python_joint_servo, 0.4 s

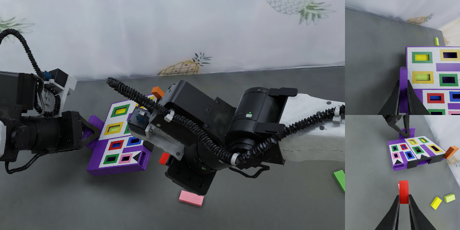R joints 63 86 66 -43 11 -2, 192 -5 148, 38 30 -88, 85 -50 19, 18. L joints -11 91 36 2 35 -14, 320 154 57, 39 -65 -66, -28 -76 58, 12. Camera -183 35 808, 58 -4 -81, -7 -100 0
right.servo_j([1.101, 1.508, 1.148, -0.752, 0.200, -0.033])
right.gripper.move(0.018)
left.servo_j([-0.184, 1.586, 0.631, 0.035, 0.603, -0.246])
left.gripper.move(0.012)

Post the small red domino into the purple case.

right.servo_j([1.131, 1.576, 1.245, -0.784, 0.276, 0.027])
right.gripper.move(0.000)
left.gripper.move(0.000)
